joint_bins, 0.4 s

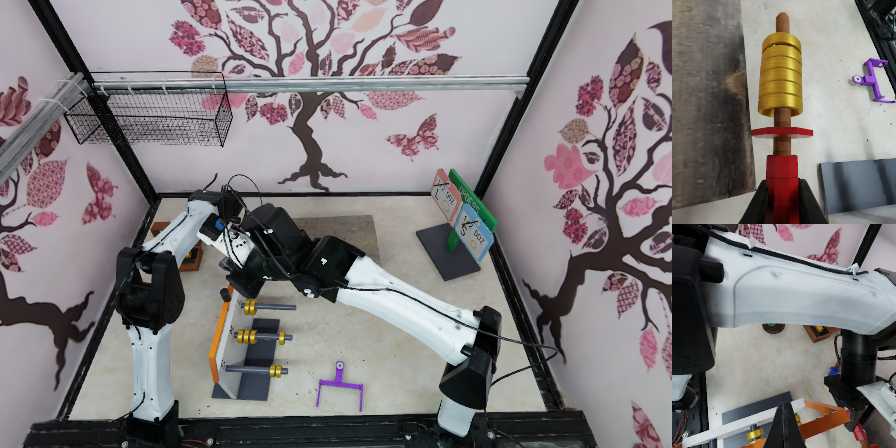R joints 61 100 107 -39 -7 -6, 235 145 344, 32 80 -51, 93 -36 2, 0. L joints -12 126 110 -81 47 84, 370 101 133, -23 -70 -68, -97 13 20, 20. Camera -124 -51 889, 64 -2 -77, -2 -100 0

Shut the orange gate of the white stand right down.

132 129 126 132 130 132 0 128 128 128 128 128 128 0
